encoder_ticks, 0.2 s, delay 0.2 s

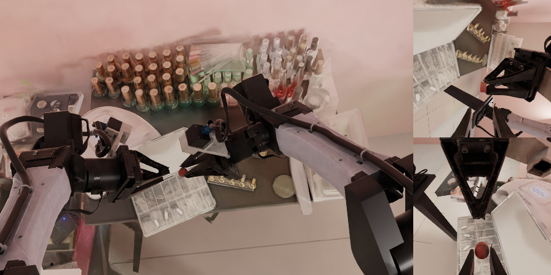R joints 20 111 75 -35 -60 -66, 325 44 131, -15 87 -47, 99 15 -3, 16. L joints 2 93 59 -44 58 -17, 312 100 149, 15 -84 -52, 14 -51 85, 23. Camera 42 36 823, 45 -4 -89, -9 -100 0
2276,3314,2897,1653,1365,1292,16,2071,3108,2721,1552,2709,1850,23

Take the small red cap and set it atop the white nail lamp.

2279,3325,2917,1644,1323,1274,10,2070,3097,2721,1554,2719,1848,22
